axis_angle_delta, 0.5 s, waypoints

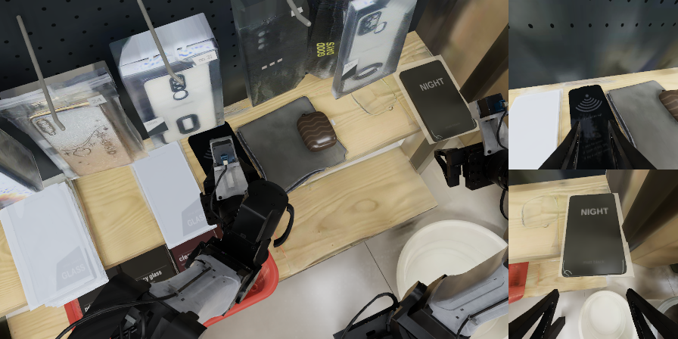R 225 -493 9, 69 -6 -72, -12 -99 -3, 94. L 350 -91 45, 88 -18 -44, -19 -98 3, 39. Camera 51 -4 801, 34 -15 -93, -41 -91 0

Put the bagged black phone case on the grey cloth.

right position: 2.0 -0.4 0.1; rotation: -0.19 0.00 -0.98 1.2; gripper: 9.4
left position: 0.9 -0.9 -3.5; rotation: 0.61 0.78 0.16 5.3; gripper: 4.0
